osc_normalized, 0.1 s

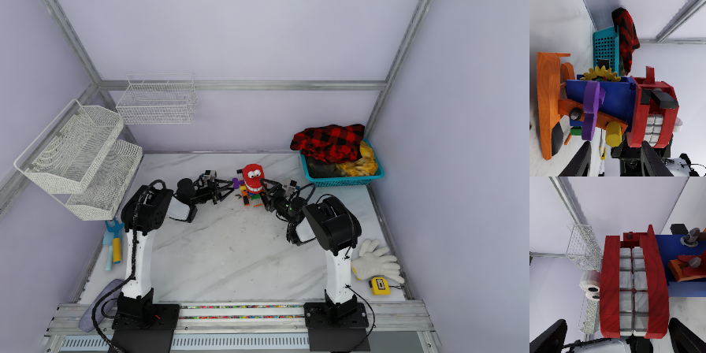R 414 -67 154, 72 69 8, 7 5 -100, 90. L 461 65 95, 36 -93 0, 1 0 100, 43. Camera -105 -70 883, 62 -1 -79, -1 -100 1

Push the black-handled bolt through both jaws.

[0.016, 0.014, 0.001, 0.000, 0.004, 0.004, -0.96, 0.000, 0.000, 0.000, 0.000, 0.000, 0.000, 0.06]
